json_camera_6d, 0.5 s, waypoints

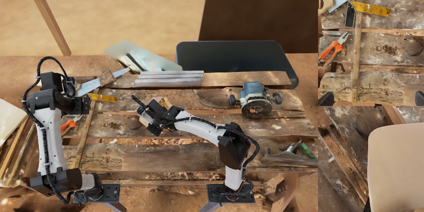R -29 99 967, -31 22 93, 54 -76 36, 5. L -344 8 825, 1 10 100, 100 -4 -1, 94. Camera 990, -2 -56 -83
{"right": {"position": [-0.029, 0.099, 0.967], "rotation": [-0.784, -0.610, -0.115, 0.539, -0.761, 0.359], "gripper": 0.005}, "left": {"position": [-0.344, 0.008, 0.825], "rotation": [-0.039, -0.994, 0.099, 0.999, -0.040, -0.008], "gripper": 0.094}}

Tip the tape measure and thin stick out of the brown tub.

{"right": {"position": [-0.108, 0.102, 0.972], "rotation": [-0.681, -0.595, -0.427, 0.413, -0.794, 0.447], "gripper": 0.000}, "left": {"position": [-0.344, 0.008, 0.825], "rotation": [-0.039, -0.994, 0.099, 0.999, -0.040, -0.008], "gripper": 0.094}}
